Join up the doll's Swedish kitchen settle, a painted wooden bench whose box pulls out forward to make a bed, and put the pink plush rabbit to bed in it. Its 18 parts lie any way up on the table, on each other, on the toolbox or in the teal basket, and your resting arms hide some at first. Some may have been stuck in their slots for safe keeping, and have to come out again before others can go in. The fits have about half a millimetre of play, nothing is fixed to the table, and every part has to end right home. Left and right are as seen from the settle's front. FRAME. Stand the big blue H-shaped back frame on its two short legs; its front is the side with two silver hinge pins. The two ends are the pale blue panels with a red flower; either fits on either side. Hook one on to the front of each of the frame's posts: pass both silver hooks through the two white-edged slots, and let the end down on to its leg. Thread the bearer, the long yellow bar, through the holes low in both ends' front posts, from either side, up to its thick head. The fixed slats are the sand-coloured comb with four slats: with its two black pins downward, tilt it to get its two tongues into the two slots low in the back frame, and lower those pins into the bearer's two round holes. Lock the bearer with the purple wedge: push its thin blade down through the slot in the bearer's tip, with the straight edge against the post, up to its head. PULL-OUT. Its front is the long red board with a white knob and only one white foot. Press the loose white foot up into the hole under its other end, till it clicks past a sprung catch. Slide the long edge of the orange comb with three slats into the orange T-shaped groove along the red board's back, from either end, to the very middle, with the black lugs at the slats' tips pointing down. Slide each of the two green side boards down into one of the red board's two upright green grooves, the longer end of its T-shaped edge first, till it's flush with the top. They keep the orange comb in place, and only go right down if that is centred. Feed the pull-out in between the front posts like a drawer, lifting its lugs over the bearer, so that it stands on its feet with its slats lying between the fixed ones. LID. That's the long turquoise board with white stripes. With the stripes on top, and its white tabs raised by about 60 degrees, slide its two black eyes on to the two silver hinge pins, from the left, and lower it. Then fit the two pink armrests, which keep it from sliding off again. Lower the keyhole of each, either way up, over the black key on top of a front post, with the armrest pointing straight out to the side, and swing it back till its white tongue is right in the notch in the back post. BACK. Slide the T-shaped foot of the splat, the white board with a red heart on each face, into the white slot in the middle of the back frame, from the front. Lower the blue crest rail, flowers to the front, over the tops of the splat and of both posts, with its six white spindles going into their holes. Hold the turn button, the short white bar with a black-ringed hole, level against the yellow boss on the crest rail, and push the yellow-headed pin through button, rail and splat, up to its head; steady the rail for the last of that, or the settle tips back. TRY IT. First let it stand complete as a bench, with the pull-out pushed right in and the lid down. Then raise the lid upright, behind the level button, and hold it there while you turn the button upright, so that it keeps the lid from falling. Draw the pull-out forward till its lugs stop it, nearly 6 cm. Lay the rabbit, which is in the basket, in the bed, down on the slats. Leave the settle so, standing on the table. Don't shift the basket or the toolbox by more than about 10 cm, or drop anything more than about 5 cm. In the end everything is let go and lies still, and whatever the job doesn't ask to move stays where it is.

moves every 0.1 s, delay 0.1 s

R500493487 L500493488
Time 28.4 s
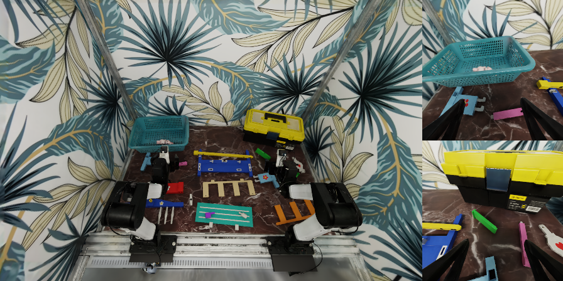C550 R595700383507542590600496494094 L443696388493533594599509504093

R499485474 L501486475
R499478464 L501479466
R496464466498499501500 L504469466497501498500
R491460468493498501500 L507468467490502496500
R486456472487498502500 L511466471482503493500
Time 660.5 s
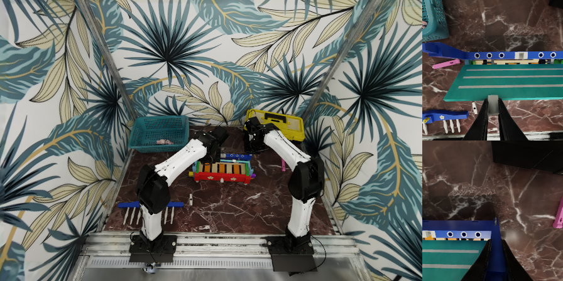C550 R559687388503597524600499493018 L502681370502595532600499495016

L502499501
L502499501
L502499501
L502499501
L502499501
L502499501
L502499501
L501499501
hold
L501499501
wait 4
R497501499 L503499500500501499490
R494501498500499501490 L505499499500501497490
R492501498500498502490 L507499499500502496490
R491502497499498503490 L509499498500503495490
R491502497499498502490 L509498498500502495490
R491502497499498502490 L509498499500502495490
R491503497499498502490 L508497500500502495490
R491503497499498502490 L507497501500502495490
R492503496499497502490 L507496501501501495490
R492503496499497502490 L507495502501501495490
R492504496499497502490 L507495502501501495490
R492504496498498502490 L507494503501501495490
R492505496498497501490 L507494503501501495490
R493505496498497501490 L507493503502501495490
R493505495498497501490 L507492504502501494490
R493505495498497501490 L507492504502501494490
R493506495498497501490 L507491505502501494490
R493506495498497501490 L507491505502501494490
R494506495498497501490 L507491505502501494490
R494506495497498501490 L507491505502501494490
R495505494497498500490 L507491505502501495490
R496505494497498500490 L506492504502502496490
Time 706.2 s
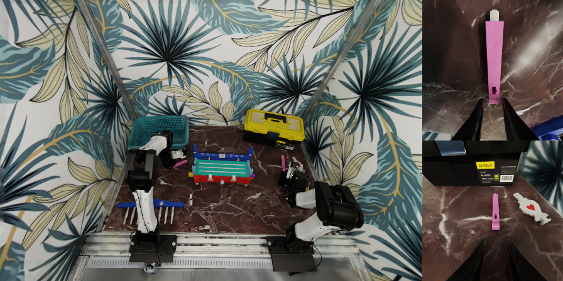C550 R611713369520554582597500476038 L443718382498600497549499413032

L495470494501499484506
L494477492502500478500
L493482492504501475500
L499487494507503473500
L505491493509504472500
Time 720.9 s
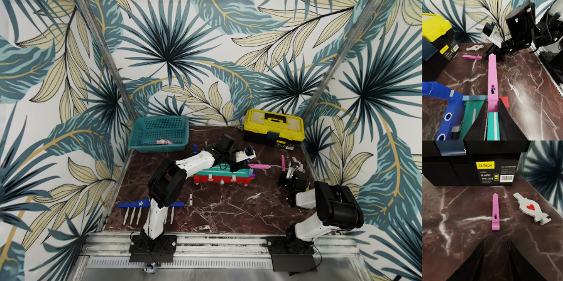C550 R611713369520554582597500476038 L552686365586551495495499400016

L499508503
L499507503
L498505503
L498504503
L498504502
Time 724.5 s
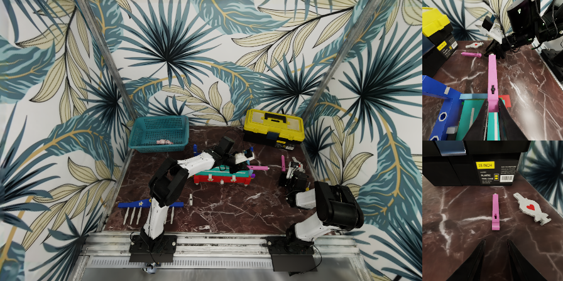C550 R611713369520554582597500476038 L552690365586551495495499400016

L501504501
L501504501
L501503501
L501503501
L501503501
L501503501
L501503501
L501503501
L500503500
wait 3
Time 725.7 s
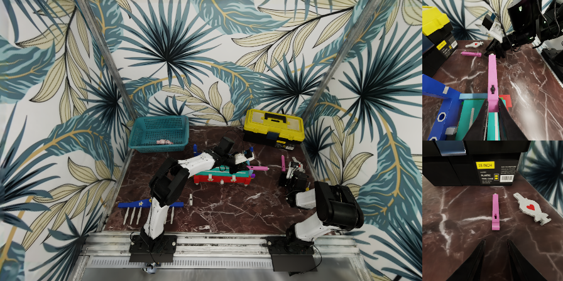C550 R611713369520554582597500476038 L552691365586551495495499400016

hold
hold
L500500500
L500501500
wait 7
L500502500
L500502500
L500502500
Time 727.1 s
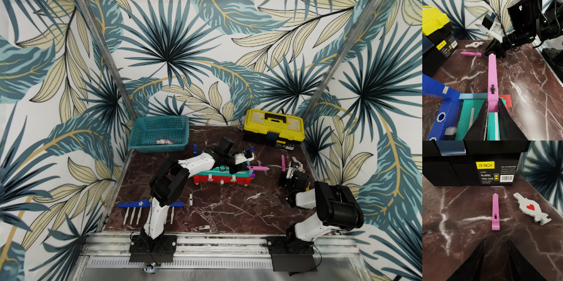C550 R611713369520554582597500476038 L552691365586551495495499400016

L500502500
L500502500
L500502500
L500502500
L500502500
L500502500
L500502500
L500502500
L500502500
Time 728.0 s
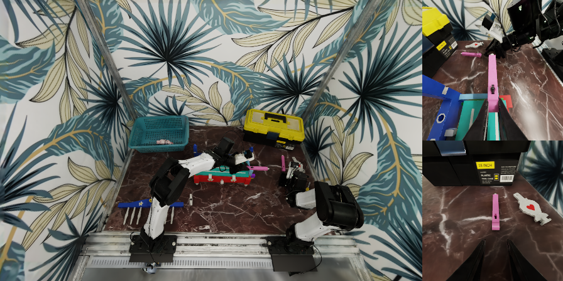C550 R611713369520554582597500476038 L552692365586550495495499400016

L499502500
hold
L499502500
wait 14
L500500500
hold
hold
hold
L501500498500493500490
L502499496499486500490
L502499494499480501490
L501498496499475502490
L501498496498474502490
L501499496497473501490
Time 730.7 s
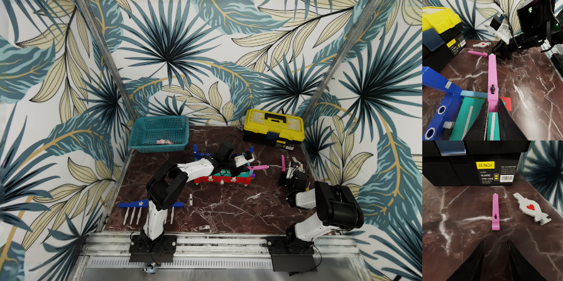C550 R611713369520554582597500476038 L552692364586549510511501401016

L501499496497473501490
L501499496498473500490
L501499496498473500490
L501499496498473500490
L500499496498473499490
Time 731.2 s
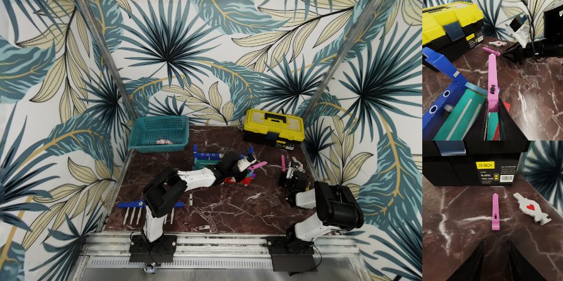C550 R611713369520554582597500476038 L553691363579550536541501409016

L500500495498473499490
L499500495498473499490
L499500495498473499490
L499500496498474499490
L501499497498474499490
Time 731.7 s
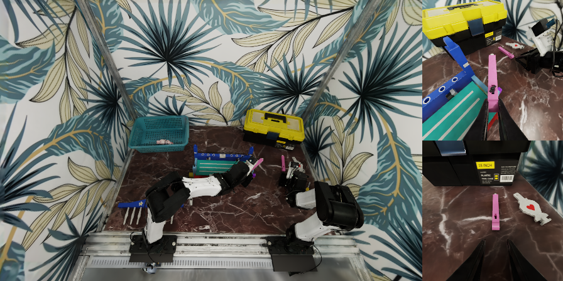C550 R611713369520554582597500476038 L554691362563550559568501427016

L501500497498474499490
L500500497498474499490
L500500496498475498490
L500500496498475498490
L500500497498477498490
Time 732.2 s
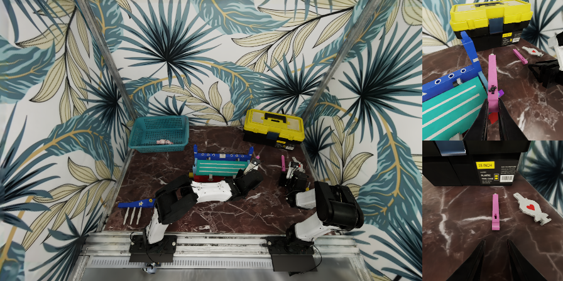C550 R611713369520554582597500476038 L556691361542550575587501451016

L500500497498479498490
L500500497499481498490
L500500497499481498490
L500500497499487498490
L499500497499492498490
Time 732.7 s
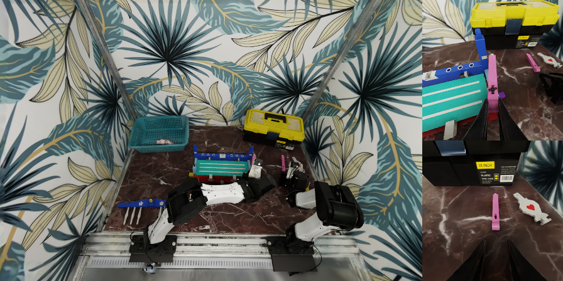C550 R611713369520554582597500476038 L557691361522550584597501474016

L499500496498497498490
L501500496
L501500496
L502500495
L502500496
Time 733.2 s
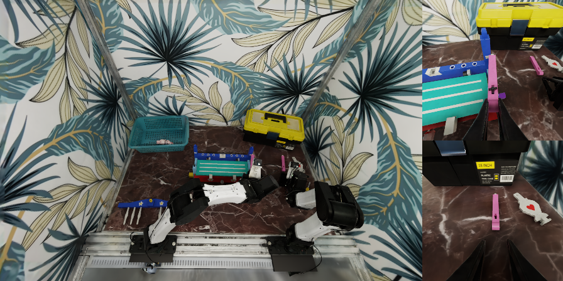C550 R611713369520554582597500476038 L556691361518550585598500479016

L502500497
L502499497
L502499498
L502499498
L502499498
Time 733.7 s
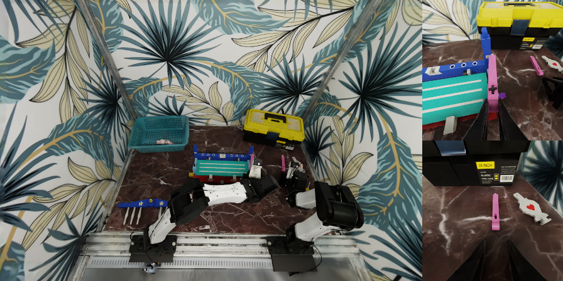C550 R611713369520554582597500476038 L556691361518551584598499480016

L502499498
L502499498
L502499498
L501499498
L501500499
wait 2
L500500501500498499490
L500499501501496499490
L501499501501495499490
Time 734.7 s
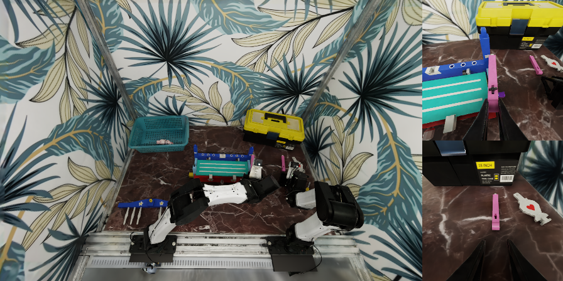C550 R611713369520554582597500476038 L556691360518551584598499479016

L501499501501495499490
L500499501502495499490
L500499502503495499490
L500499502502495500490
L500499502502495500490
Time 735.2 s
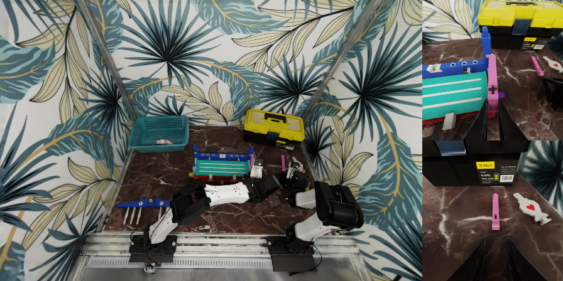C550 R611713369520554582597500476038 L557691360515551584599499483016

L500499502501496500490
L500499502501496499490
L500499502501496499490
L500499502502495499490
L500499502502494499490
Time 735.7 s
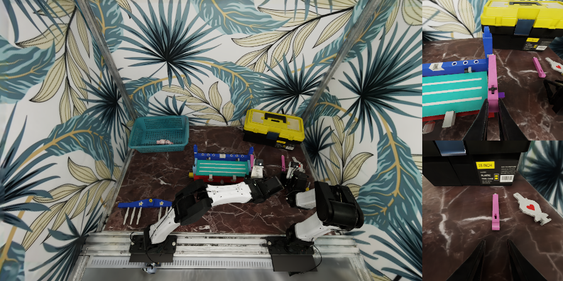C550 R611713369520554582597500476038 L557691360512552585599499487016

L500499502501493500490
L500499501501492500490
L499499501501491499490
L499499501501493499490
L498499501501495499490
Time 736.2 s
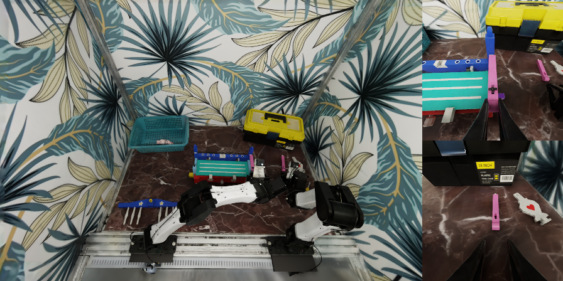C550 R611713369520554582597500476038 L558691360505551586600500495016

L498499501501497499490
L498499501
L499499502
L500499502
L500499502
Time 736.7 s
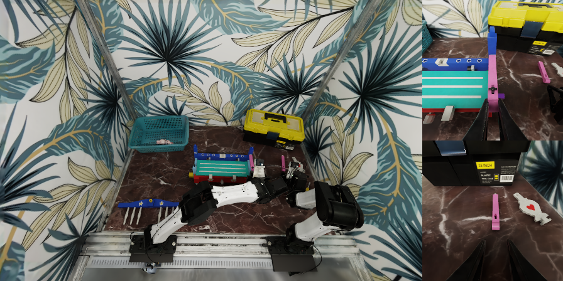C550 R611713369520554582597500476038 L558691360503551586600499497016

L500499502
L499499502
L499499501
hold
hold
hold
L499499502
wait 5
L499499501501500500518
L499499500501500500518
L500499500500500500515
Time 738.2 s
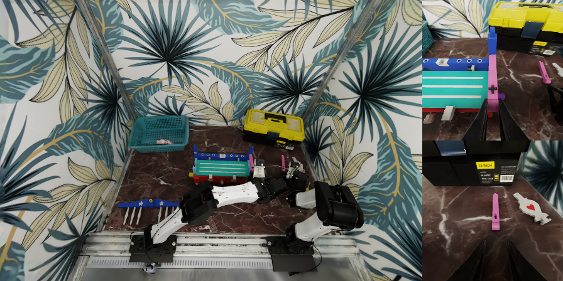C550 R611713369520554582597500476038 L557691360502551586600499498025

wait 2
L501498500
L502498500
L502498499
L502498499
L501498500
L501498500
L501498500
L502498499
L501498500
L501499500
hold
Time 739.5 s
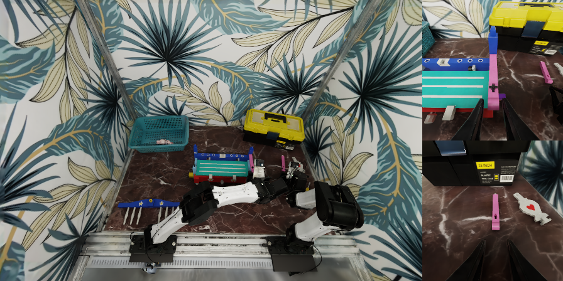C550 R611713369520554582597500476038 L557692360502551586600500498032

L501498499
L501498500
L501498500
L500498500
L500498500
L500498500
L500498500
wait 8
R502504508
R503508514
R504509519
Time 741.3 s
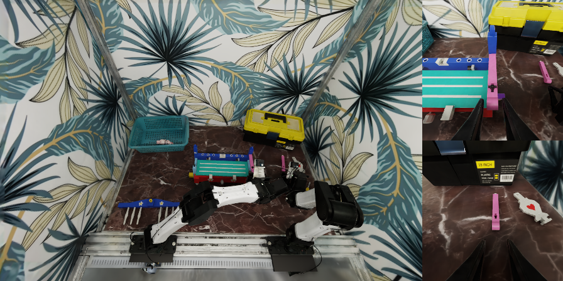C550 R611714369520555581597500476038 L557692360502551586600499498032

R503502517
R503498517504499499500
R503498515504500499500
R503501514
R503500513
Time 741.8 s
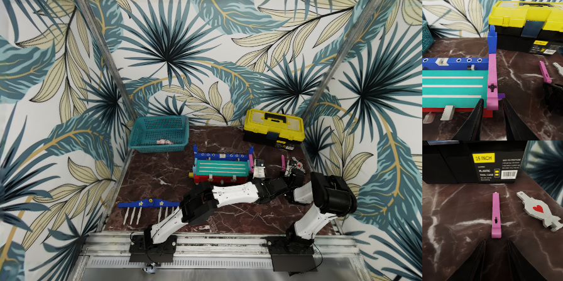C550 R612718374520556581597500476038 L557692360502551586600499498032

R503499514
R503499511
R502500510
R502501510
R502500509
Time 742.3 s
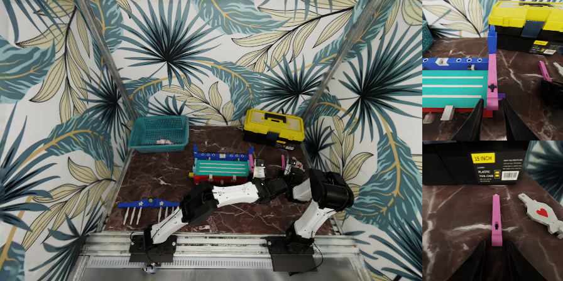C550 R613719377520555581597500476038 L557692360502551586600499498032

R502499507
R501498505
R501498504
R501499504
R501499504
R501499503
